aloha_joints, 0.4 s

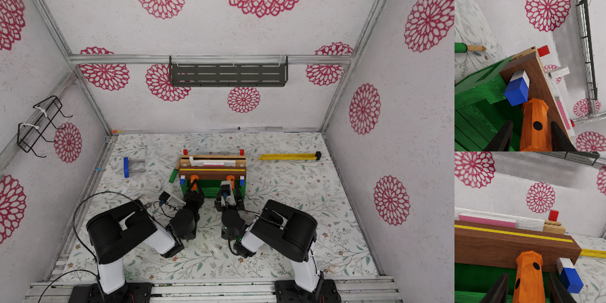R joints 56 112 33 79 58 -9, 332 -62 141, 100 -3 1, -3 -99 15, 44. L joints -53 110 28 79 -52 -68, 337 76 136, 100 -3 -1, 0 -41 91, 42. Camera -117 -51 881, 64 0 -77, -1 -100 -1
[-0.921, 1.922, 0.494, 1.382, -0.903, -1.189, 0.46, 0.979, 1.962, 0.570, 1.387, 1.012, -0.155, 0.48]

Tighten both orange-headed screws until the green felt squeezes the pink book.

[-0.920, 1.922, 0.492, 1.395, -0.900, -1.796, 0.47, 0.980, 1.958, 0.572, 1.370, 1.020, -0.364, 0.48]
